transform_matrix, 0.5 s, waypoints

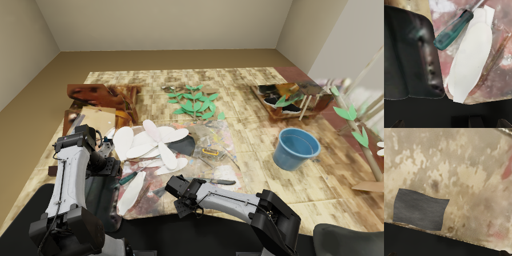R 204 24 52, 20 4 -98, 45 -89 6, 82. L 274 356 192, 12 -1 -99, -2 -100 1, 76. Camera -48 12 838, 66 1 -75, 1 -100 0
right matrix: 0.869 0.452 0.200 0.204 0.454 -0.890 0.041 0.024 0.197 0.055 -0.979 0.052; gripper: 0.082
left matrix: 0.993 -0.019 0.119 0.274 -0.018 -1.000 -0.013 0.356 0.120 0.011 -0.993 0.192; gripper: 0.076

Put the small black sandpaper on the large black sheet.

right matrix: 0.922 0.235 0.309 0.203 0.230 -0.972 0.053 0.048 0.313 0.022 -0.950 0.064
left matrix: 0.993 -0.019 0.118 0.274 -0.018 -1.000 -0.014 0.355 0.118 0.011 -0.993 0.192
